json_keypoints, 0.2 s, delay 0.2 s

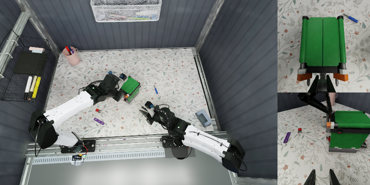R 169 -91 130, 58 73 -35, 78 -62 0, 23. L 282 32 163, 46 -40 -79, -66 -75 -1, 12. Camera -146 -48 965, 46 -3 -89, -5 -100 0
{"right": {"points": [99.8, -179.0, 172.1, 152.6, -77.7, 129.6, 186.2, -104.3, 129.6]}, "left": {"points": [226.6, 79.9, 257.8, 271.6, 20.0, 162.7, 292.7, 44.0, 162.9]}}

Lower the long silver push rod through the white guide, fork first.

{"right": {"points": [99.9, -179.0, 172.3, 152.4, -77.4, 129.9, 186.6, -104.4, 129.9]}, "left": {"points": [228.9, 80.5, 244.3, 274.1, 21.4, 148.9, 294.3, 44.4, 149.2]}}
